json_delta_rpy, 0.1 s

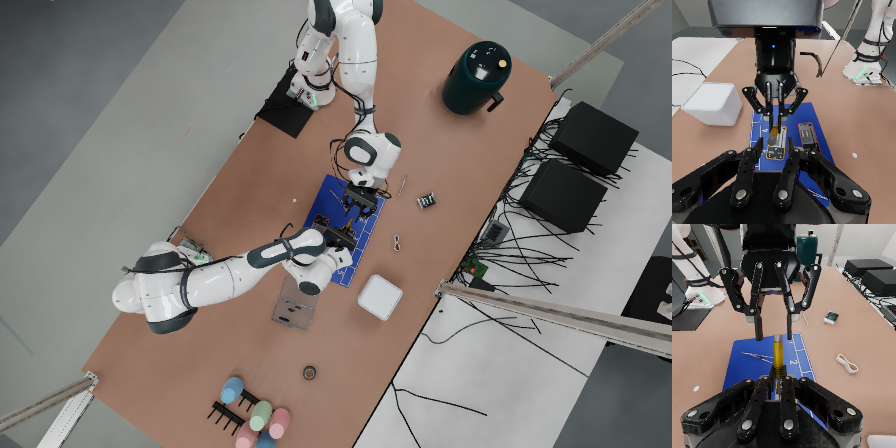R 477 -6 194, -2 70 -71, 100 2 0, 14. L 470 46 233, 3 -70 -71, -100 -4 0, 44. Camera 513 -136 1423, -7 10 -99, 84 54 0

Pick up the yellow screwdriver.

{"right": {"grip": 0.00}, "left": {"position": {"x": 0.0, "y": -1.7, "z": -1.2}}}
